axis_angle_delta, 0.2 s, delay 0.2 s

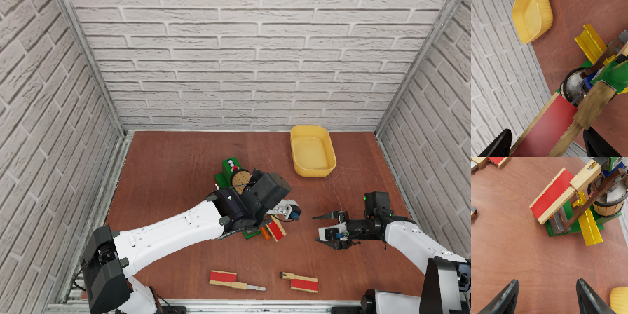R 235 -190 105, 26 80 -55, 85 8 52, 62. L 289 -1 259, 78 -21 -59, -51 34 -79, 71. Camera -131 70 901, 63 0 -77, 0 -100 0

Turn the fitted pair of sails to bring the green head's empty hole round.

right position: -4.7 -1.2 -0.2; rotation: 0.21 0.97 -0.10 23.4; gripper: 6.4
left position: 0.5 -2.9 -1.7; rotation: 0.79 0.43 -0.43 25.5; gripper: 7.8
